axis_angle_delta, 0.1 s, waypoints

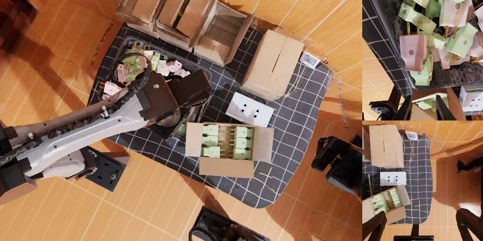R 278 -268 306, 47 2 -88, 1 -100 -1, 93. L 208 51 107, -3 -14 -99, 98 -18 0, 33. Camera 149 -1 784, 11 6 -99, 45 -89 0

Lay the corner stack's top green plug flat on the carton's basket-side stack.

left position: 0.0 0.0 -2.2; rotation: 0.39 0.16 -0.91 0.3; gripper: 3.3
